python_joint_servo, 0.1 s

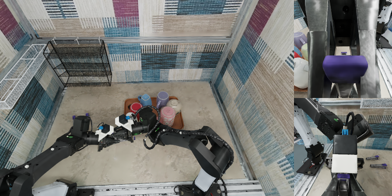R joints 45 95 51 34 -52 -8, 218 98 221, -13 99 -10, 99 13 -1, 17. L joints -17 69 33 -11 59 42, 218 88 153, 9 -92 -37, -100 -10 2, 16. Camera -123 -58 883, 64 -1 -77, -3 -100 -2
right.servo_j([0.780, 1.664, 0.892, 0.593, -0.905, -0.140])
right.gripper.move(0.017)
left.servo_j([-0.292, 1.211, 0.583, -0.189, 1.030, 0.734])
left.gripper.move(0.016)

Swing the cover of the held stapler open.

right.servo_j([0.806, 1.678, 0.888, 0.651, -0.855, -0.110])
right.gripper.move(0.013)
left.servo_j([-0.292, 1.210, 0.585, -0.186, 1.030, 0.732])
left.gripper.move(0.000)
